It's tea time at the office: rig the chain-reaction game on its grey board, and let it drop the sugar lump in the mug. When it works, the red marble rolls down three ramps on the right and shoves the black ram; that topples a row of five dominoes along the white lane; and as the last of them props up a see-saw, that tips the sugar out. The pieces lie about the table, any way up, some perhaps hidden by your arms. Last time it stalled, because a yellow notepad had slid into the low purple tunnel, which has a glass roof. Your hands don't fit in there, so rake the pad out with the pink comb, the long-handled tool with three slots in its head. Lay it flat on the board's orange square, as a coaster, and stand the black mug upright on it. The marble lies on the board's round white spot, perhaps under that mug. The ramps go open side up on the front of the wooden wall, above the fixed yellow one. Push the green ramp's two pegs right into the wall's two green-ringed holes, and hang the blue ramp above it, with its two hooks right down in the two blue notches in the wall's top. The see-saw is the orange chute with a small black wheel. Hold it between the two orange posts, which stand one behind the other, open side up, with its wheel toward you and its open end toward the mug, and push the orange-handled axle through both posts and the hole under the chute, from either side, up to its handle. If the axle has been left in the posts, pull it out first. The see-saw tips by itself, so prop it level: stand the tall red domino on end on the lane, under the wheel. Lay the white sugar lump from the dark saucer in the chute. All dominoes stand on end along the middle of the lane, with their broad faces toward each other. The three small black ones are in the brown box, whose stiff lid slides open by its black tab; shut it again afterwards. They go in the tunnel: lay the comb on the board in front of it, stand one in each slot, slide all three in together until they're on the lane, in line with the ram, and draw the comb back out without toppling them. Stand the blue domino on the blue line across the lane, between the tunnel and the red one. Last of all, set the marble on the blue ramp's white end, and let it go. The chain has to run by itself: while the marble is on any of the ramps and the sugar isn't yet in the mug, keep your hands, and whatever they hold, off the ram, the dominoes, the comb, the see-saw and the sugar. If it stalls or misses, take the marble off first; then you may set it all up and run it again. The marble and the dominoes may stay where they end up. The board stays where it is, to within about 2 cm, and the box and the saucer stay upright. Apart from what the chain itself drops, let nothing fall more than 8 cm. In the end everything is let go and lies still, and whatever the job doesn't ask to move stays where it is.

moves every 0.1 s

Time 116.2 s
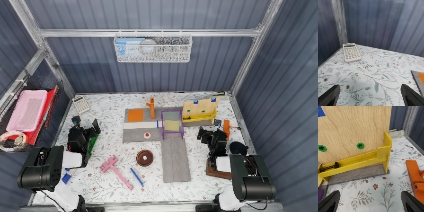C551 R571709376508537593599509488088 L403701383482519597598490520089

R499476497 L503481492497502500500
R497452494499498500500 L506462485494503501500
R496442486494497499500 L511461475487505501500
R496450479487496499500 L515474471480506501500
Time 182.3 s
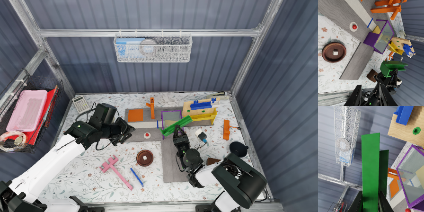C551 R525683363483491598526596513019 L472670347552575541555434551025

R532500502501509514490 L496501501
R537510504499511514490 L497500502
R528510503499508511490 L498499502
R527507509500508512490 L499499502
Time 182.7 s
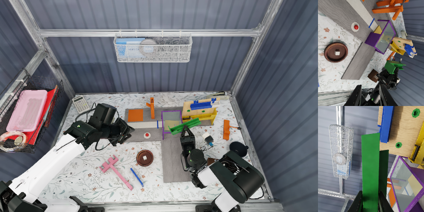C551 R536687365495493600518598507019 L472671347551576540556435552025

R529502515502509515490 L499499502
R528501516502509514490 L499499502
R526504518501509514490 L499499502
R524505520502509514490 L499499502
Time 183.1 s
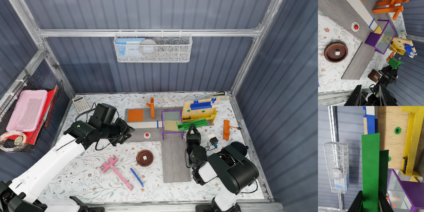C551 R546692370507496600508600503019 L472671347551576540556435552025

R526510522501510514490 L499499502
R525517525499509512490 L500499502
R520516524498506511490
R515514523498504510490
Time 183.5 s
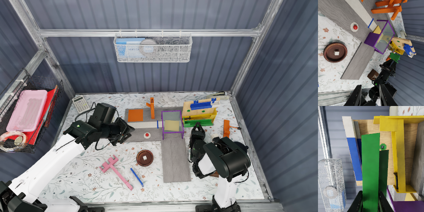C551 R555699377519502598497600499019 L472670347552575541555434551025

R509511518498502508490
R503509517499500506490 L499502501
R500506517500499504490 L499502501
R499502517
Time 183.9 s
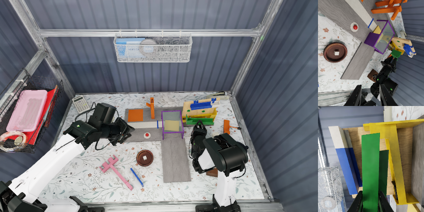C551 R558702382523504597491600498019 L472670347552575541555434551025

R498500515
R498499512501499501490
R497500511
R498500511501499501490
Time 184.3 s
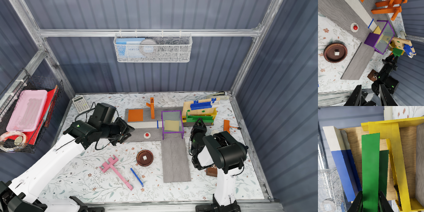C551 R558702386523504597490599498019 L472670347551575541555434551025

R499500511
R499499509
R497499506
R496498504
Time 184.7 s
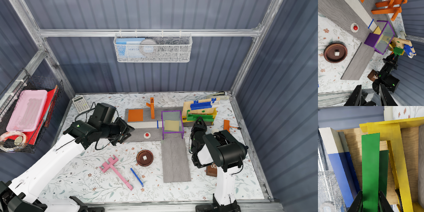C551 R559703388524504597489599499019 L472670347551575541555434551025

R496499503
R496499503
R496498503
R496498503
R496498503
R496498502
R497498502
R497498502
R496498502
R496498502
R496498502
R496497505501498501490
R495497508501497501490
R495497510501497502490
R497500510
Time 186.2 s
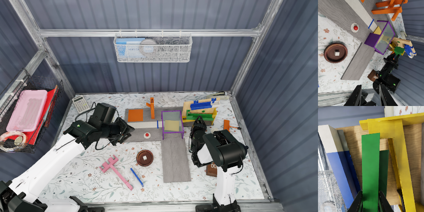C551 R559702389523503597488599499019 L472670347551576541555435551025

R499501511501499501490
R498501511
R497500509
R497499507501497501490
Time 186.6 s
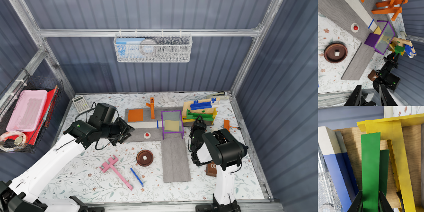C551 R559703390524504597488599499019 L472670347551576541555435551025

R497498507501497501490
R497498507501497501490
R496498507501497501490
R496498506501497501490
R496498506501497500490
R496498506501497500490
R497498506501497500490
R497498506501497500490
R496498506501497500490
R496498506501497500490
R496498506501497500490
R496498506501497500490
R496498506501497500490
R496498506501497500490
R496498506501497500490
R496498505501497500490
R497498505500497500490
R497498505500497500490
R497498505500497500490
R497499504
R498499503500498500490
R497498504
R497498505500497500490
R497498505500497500490
